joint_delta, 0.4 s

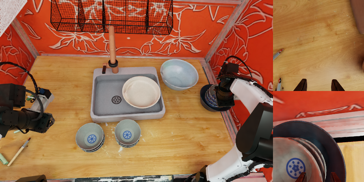R joints -18 103 77 -47 24 75, 354 -489 99, 12 -47 -88, -98 7 -18, 32. L joints 5 63 52 -58 7 19, 239 305 145, 37 -10 -92, -25 -97 0, 34. Camera 0 0 717, 56 -7 -83, -3 -100 7

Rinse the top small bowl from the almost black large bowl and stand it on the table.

R500499506491501505468
